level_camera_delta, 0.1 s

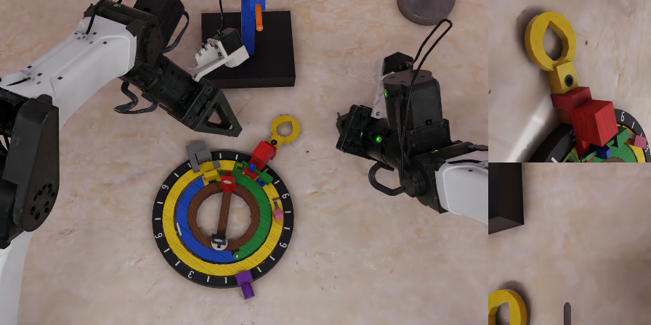R 155 789 392, -36 72 60, 88 47 -4, 10. L -24 776 383, 71 66 -24, 43 -68 -59, 30. Camera 845, 0 92 39, 100 0 0

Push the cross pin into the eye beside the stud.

R486496490476510515490 L500500500500500500499
